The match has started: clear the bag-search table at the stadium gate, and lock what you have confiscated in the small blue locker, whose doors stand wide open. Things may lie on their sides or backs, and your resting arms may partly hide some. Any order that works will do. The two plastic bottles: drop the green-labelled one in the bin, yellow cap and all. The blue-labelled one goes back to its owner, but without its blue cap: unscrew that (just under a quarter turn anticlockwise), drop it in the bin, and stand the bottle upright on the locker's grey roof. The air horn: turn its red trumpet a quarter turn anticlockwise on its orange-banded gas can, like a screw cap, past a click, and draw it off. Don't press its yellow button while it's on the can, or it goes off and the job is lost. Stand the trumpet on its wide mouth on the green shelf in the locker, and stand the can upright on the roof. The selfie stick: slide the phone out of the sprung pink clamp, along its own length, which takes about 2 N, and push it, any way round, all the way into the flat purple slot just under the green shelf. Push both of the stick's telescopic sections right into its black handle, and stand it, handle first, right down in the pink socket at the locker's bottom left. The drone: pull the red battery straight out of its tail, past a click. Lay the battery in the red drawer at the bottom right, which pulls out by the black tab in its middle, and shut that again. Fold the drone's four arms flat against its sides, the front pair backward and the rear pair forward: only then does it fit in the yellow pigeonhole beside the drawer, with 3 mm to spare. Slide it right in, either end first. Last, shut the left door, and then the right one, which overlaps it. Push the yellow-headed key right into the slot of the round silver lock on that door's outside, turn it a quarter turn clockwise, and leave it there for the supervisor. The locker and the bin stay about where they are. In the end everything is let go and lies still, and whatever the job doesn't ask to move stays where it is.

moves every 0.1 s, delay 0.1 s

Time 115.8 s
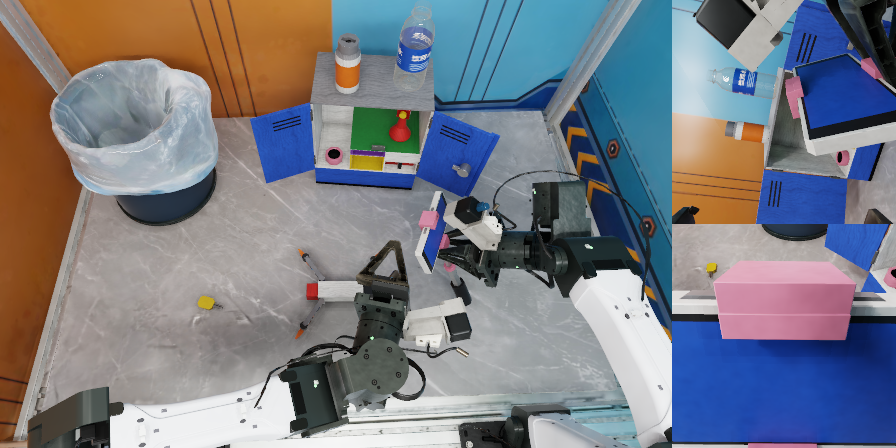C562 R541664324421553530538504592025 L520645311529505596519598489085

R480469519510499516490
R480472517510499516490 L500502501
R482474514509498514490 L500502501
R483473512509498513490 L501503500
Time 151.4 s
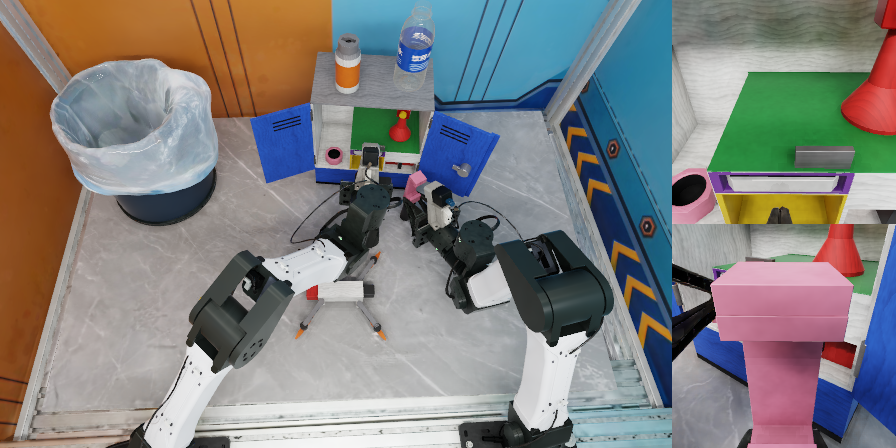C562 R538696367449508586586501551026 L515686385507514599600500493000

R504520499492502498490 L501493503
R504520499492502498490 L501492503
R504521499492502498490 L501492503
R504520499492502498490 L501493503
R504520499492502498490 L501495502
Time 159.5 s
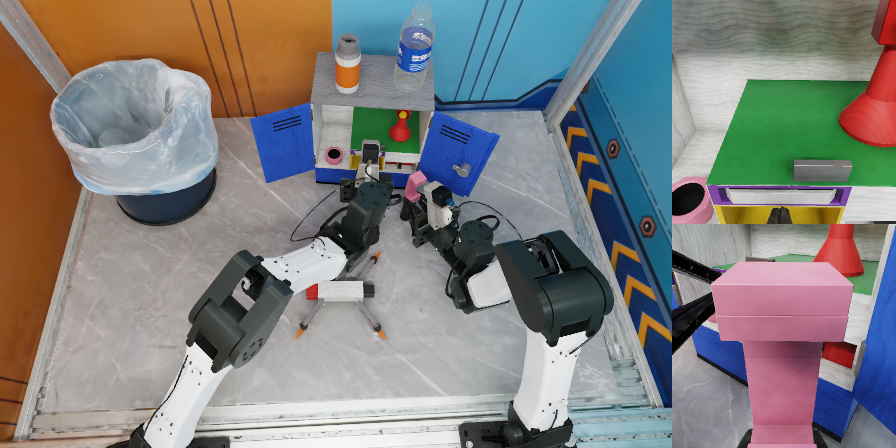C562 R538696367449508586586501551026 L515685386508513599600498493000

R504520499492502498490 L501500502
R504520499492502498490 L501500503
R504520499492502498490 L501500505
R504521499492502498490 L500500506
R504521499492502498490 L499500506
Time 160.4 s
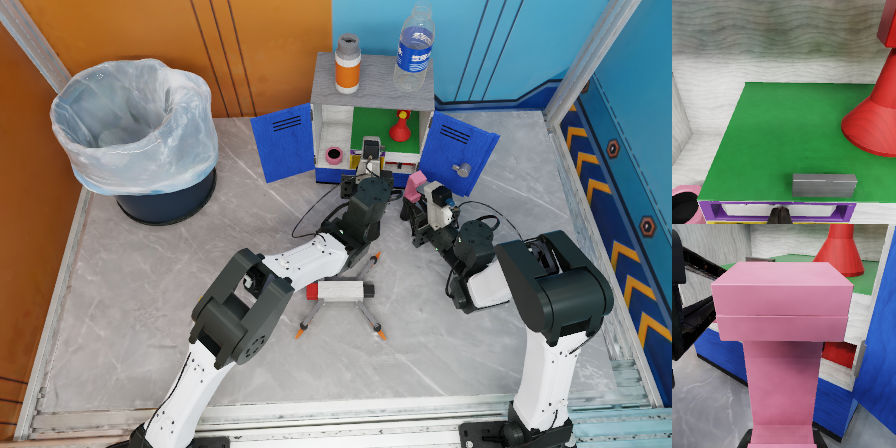C562 R538696367449508586586501551026 L516685388507513599600499493000

R504521499492502498490
R504520499492502498490
R504520499492502498490
R504521499492502498490 L497500486
R504520499492502498490 L495499471500501498500
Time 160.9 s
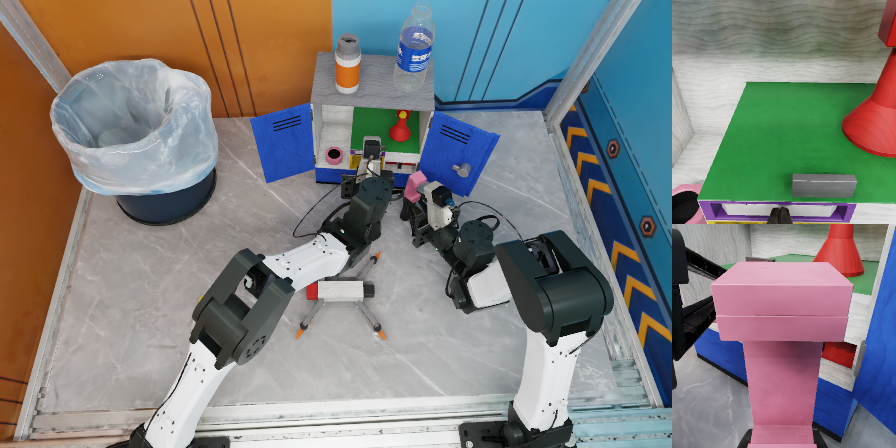C562 R538696367449508586586501551026 L516685388507513599600499494000

R504520499492502498490 L492498457
R504521499492502498490 L494482464502500496500
R504520499492502498490 L491456467506500488514
R504521499492502498490 L483445469508500481508
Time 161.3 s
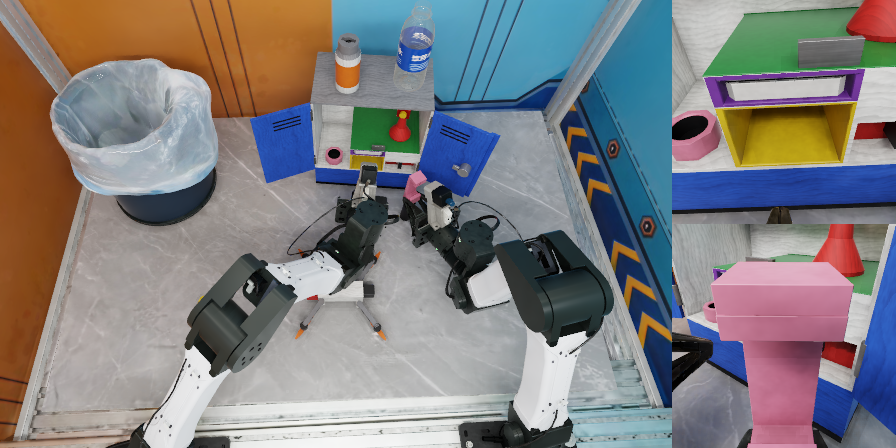C562 R538696367449508586586501551026 L514696378508521597599504490002

R504521499492502498490 L472448464506500479505
R504521499492502498490 L480456473506500482500
R504520499492502498490 L480459476505501482540
R504520499492502498490 L476462476504502482540
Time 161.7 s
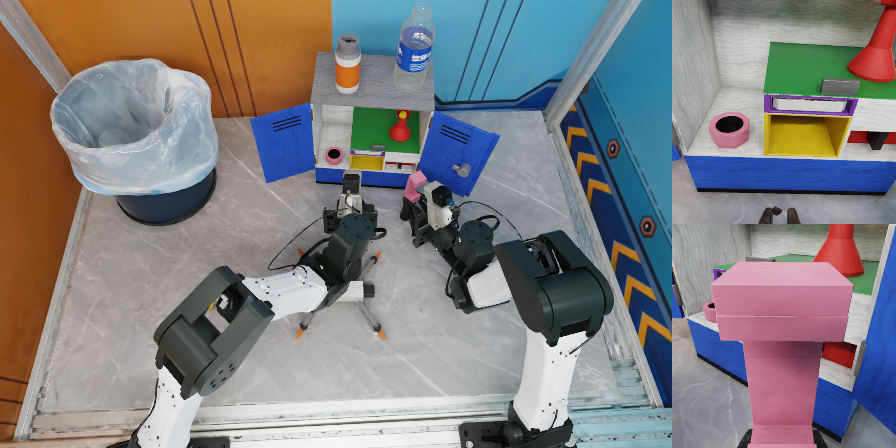C562 R538696367449508586586501551026 L508687369511517598599492491016

R504521499492502498490 L469464471502503481540
R504520499492502498490 L477464478503503483540
R504520499492502498490 L475461480504502482538
R504520499492502498490 L473464477503503482519
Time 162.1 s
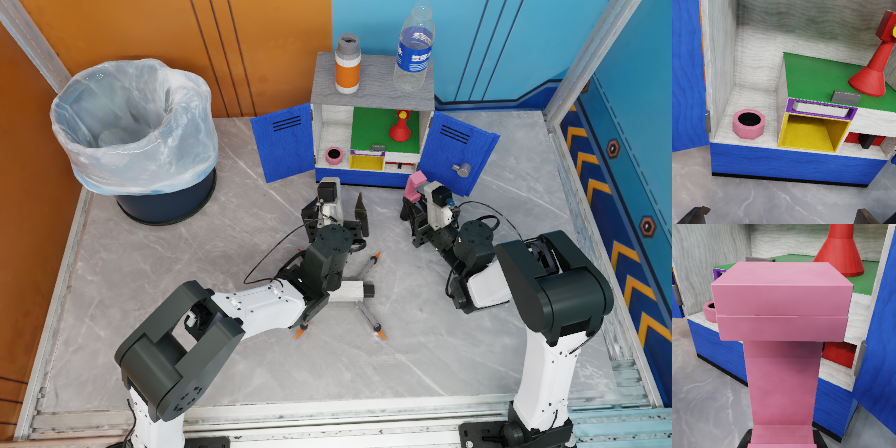C562 R538696367449508586586501551026 L501681361515516597597480489081

R504521499492502498490 L466468471502503482505
R504521499492502498490 L474469478503502484500
R500506499492503498490 L475468478503503484500
R496492500492505498490 L474470476503503484500
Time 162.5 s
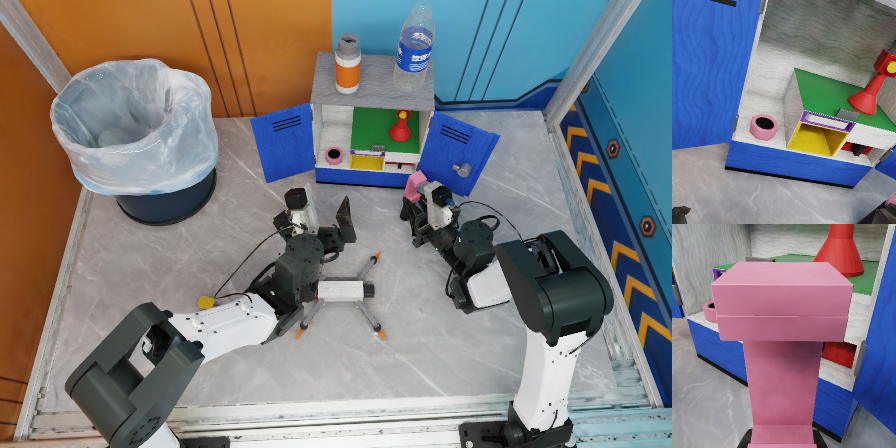C562 R538696367449508586586501551026 L492675355518514597594467488093

R493479501491506498490 L467472470501504483500
R493478500494504499490 L475474477502503485500
R484470504497506500490 L476475477502503485500
R475462509501509501490 L475481475500504486500
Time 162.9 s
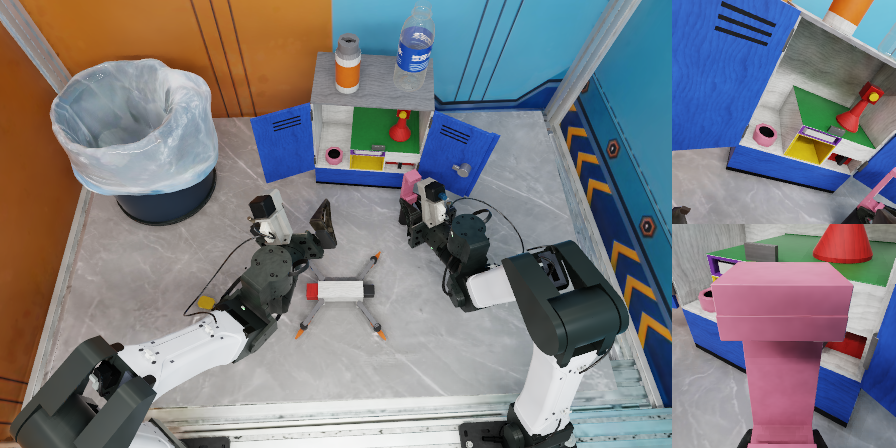C562 R537696366454520587589503546026 L484668348522510597588455485093

R466454512502510502490 L468482470499504486500
R473452511505509503490 L474482475500503488500
R477446514507511504490 L476483475500504488500
R477441517508514504490 L476489473498505488500
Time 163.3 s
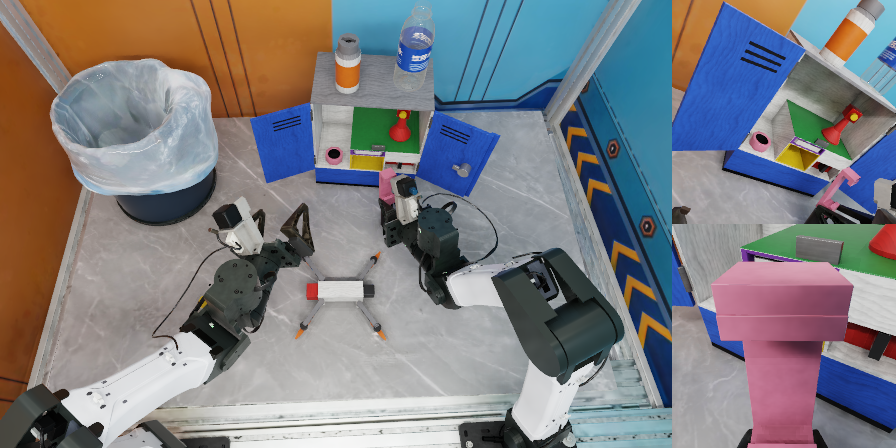C562 R525696365460529587591502541026 L475661341525506597581444483093

R470433520510515505490 L469492470497505488500
R476435516511511506490 L479492477498504490500
R488443512511509507490 L489498483498504493500
R490448513509511506490 L488502482496505493500
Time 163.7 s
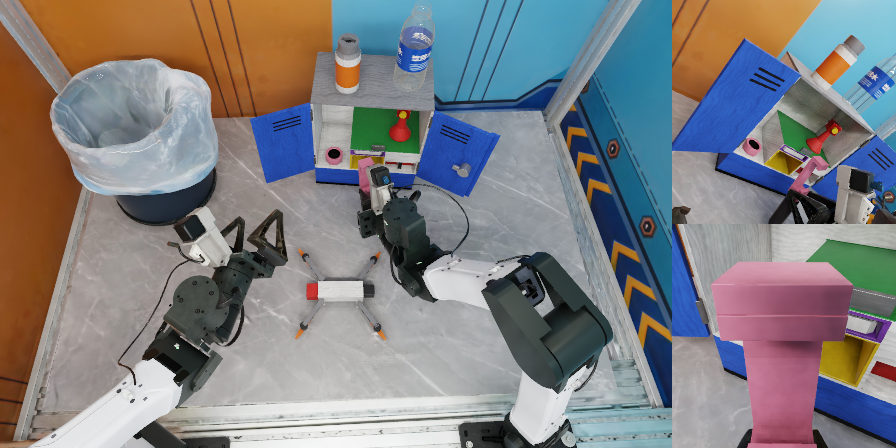C562 R515690367468531590594499534026 L467655335527501596573435480093

R480442516509513506490 L478501475495505491500
R465432519510513507490 L468490469497505488500
R469441515510510508490 L478491474499505490500
R479456519506511506490 L481498475497506490500
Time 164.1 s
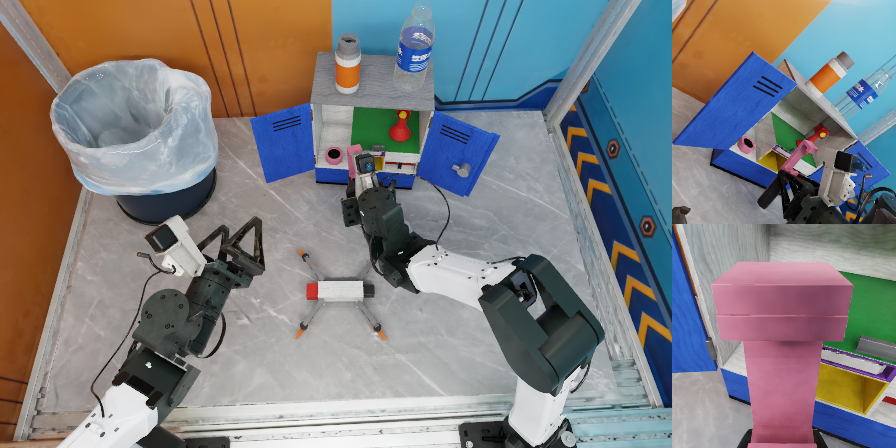C562 R507682370477529593597498525026 L459650329529498596566428479093

R487466526504512504490 L481505475494507491500
R487464533505512505490 L476506473493506490500
R489461526506510506490 L482501475495506491500
R493462514507506506490 L490504478495507492500
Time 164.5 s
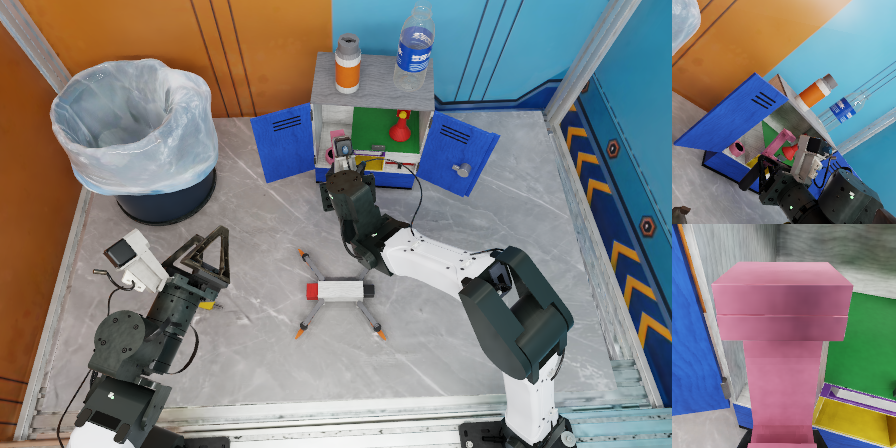C562 R501680377486532594599496516026 L450645321530494595558422477093

R497465507507504507490 L493510482494508493500
R498466505508503507490 L492508483494507494500
R498464506509502508490 L494504484496506494500
R497462507510502508490 L498504486497506495500
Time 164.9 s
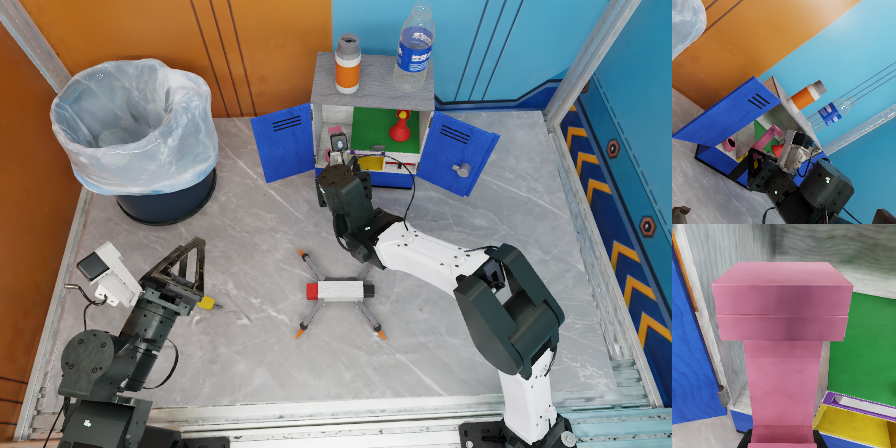C562 R501680378490534594599494513026 L445644316533495594551417478093

R496461507510502509490 L499502488498506495500
R496463507510501508490 L498499489500504496500
R496468505508501507490 L498498489500504496500
R498477502506500505490 L498496489501504497500
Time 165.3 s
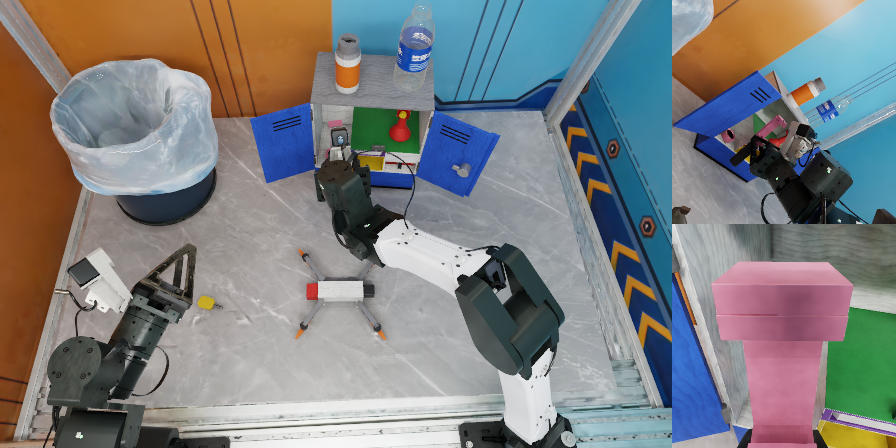C562 R500676379490530595599497512026 L443644314535496594547414479093

R499483500504500504490 L497496489501503497500
R499488499503500502490 L500495491501503497500
R500490499 L503495492502503498500
R500492499 L503495494502503499500
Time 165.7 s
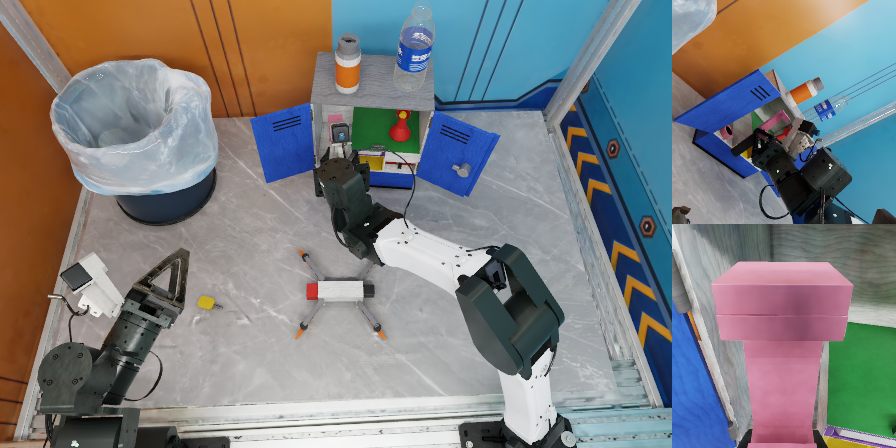C562 R499673380489526596599500511026 L442644313536496593544413480093

R501493499 L502494495503502499500
R501494499 L501494495503501500500
R501497499 L501494495504501500500
L501494496503501500500
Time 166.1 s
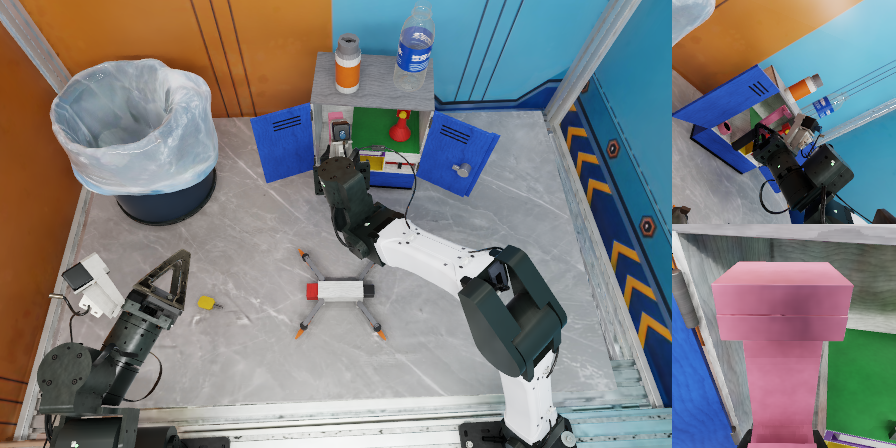C562 R499671380489525596599501511026 L442644312537496593543412479093

R500503500 L501496497
R500504500
R500504500
R500503500
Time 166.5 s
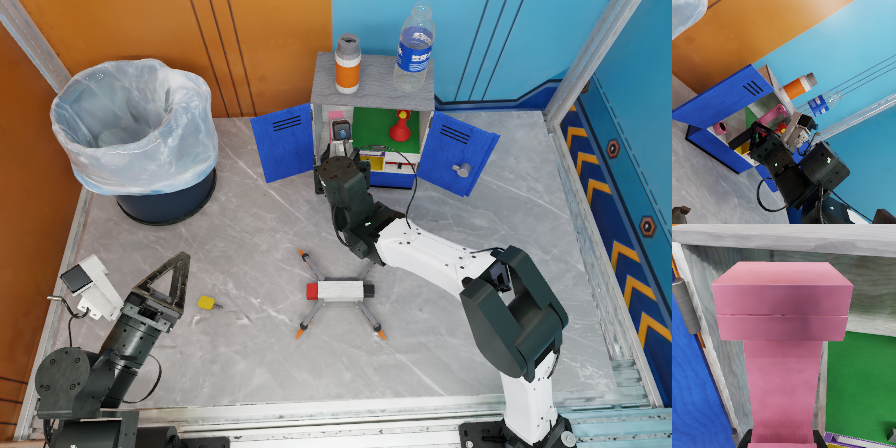C562 R499670380489524596599501511026 L443643311538495592543413477093

R500504500
R500503500
R500503500
R500503500
R500503500
R500503500
R500503500
R500503500
R500503500
R500503500
R500503500
R500503500
R500503500
R500503500
R500503500
R500501502507500501490
R501499503514500501490
R502499505520500502490
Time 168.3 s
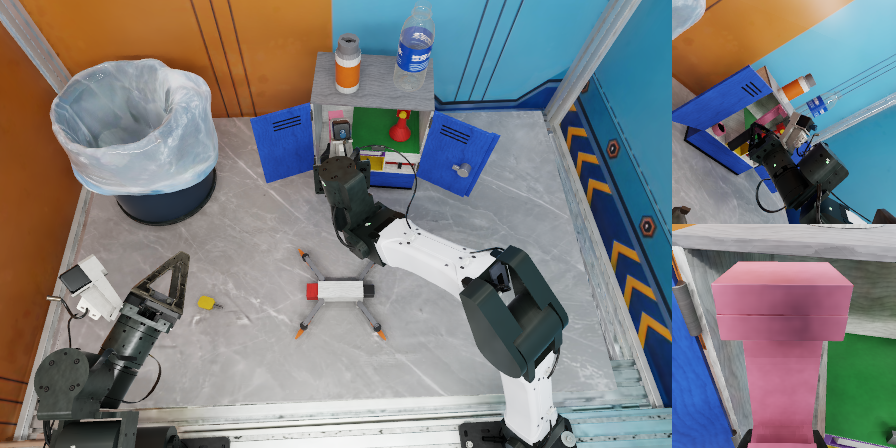C562 R499670380489522597599501511026 L443643311538494592543413477093

R503499507523501502490
R503500508520501502490
R503496507522500503490
R502491506524500503490
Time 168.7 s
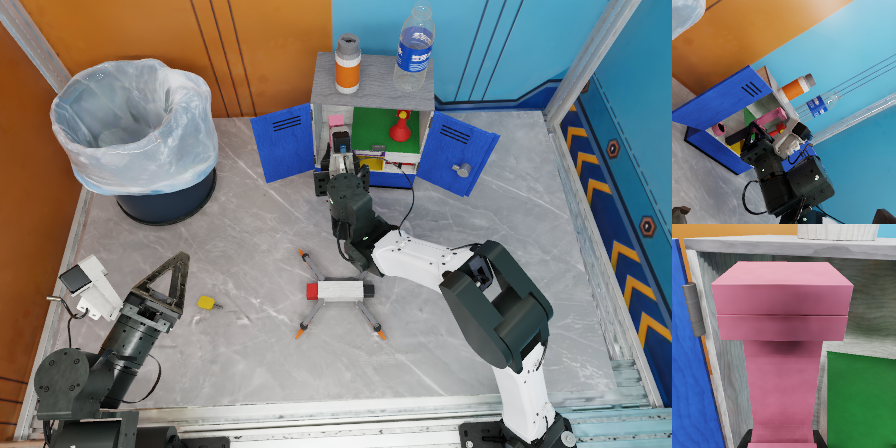C562 R499671381489505599599500511026 L443643311538494592543413477093

R503491507525499503490
R504495508523499503490
R505494509517499502490
R503489510513499503490
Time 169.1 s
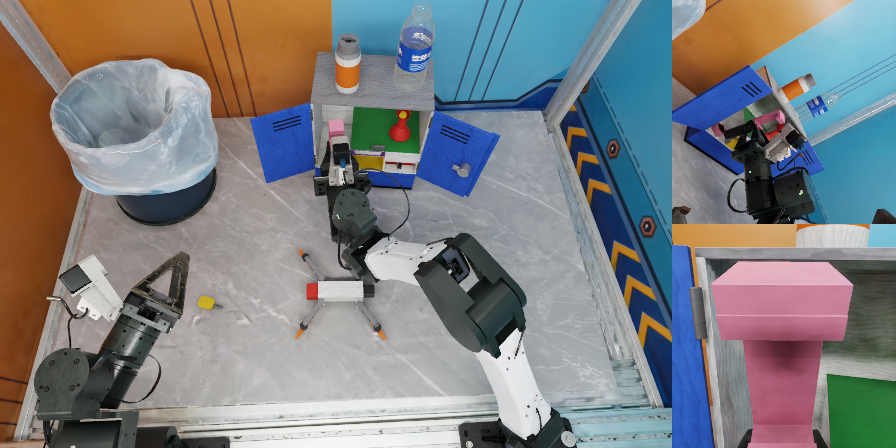C562 R499672383490486599599499510026 L443643311538494592543413477093

R500486507510498503490
R498489508507497503490
R498499509504497501490
R499506510502497500490
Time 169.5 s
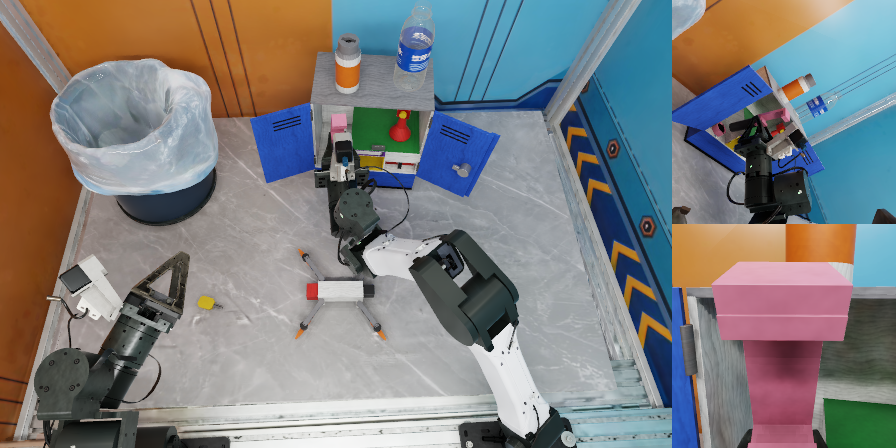C562 R500668385491478597600501509026 L443643311538494592543413477093

R499509511501497499490
R499510512501497499490
R498509511501497499490
R498509509500497499490
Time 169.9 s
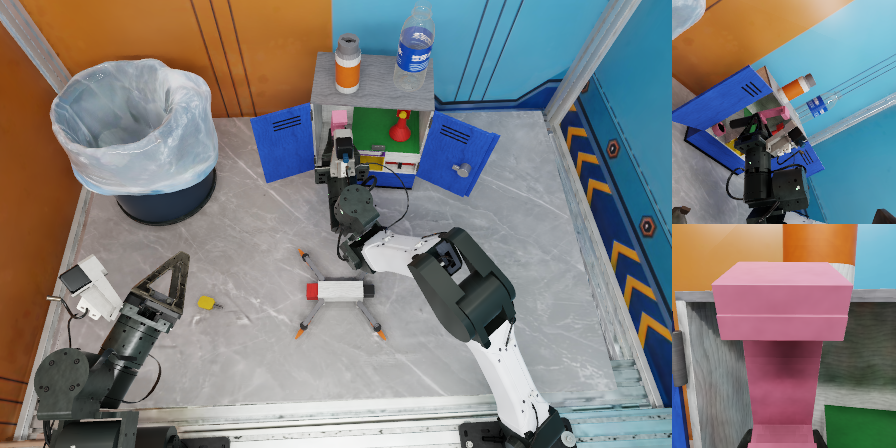C562 R500668387492477597600502509026 L443643311538494592543413477093

R498510506500497499490
R497510505500497498490
R497510505500497498490
R497510505500497499490
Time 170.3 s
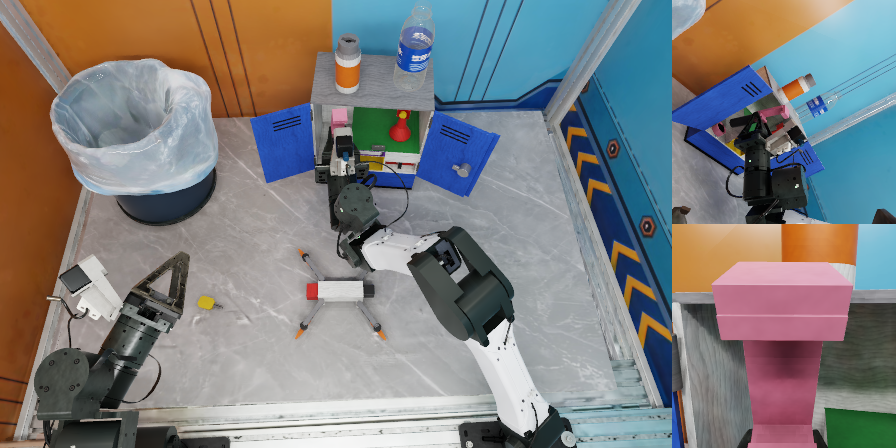C562 R500668388491476597600502509026 L443643311538494592543413477093

R499508504
R500504502
hold
R499497499
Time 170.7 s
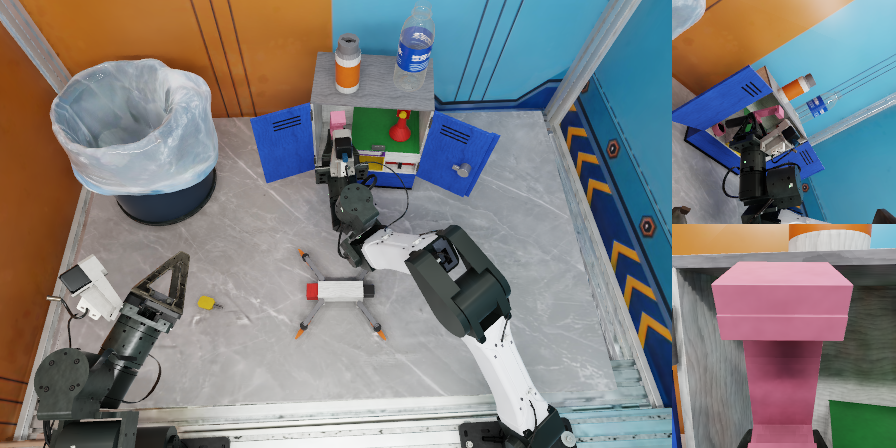C562 R499671389489477597599500511026 L443643311538494592543413477093

R500497499
R500497499
R500497499
R500498499
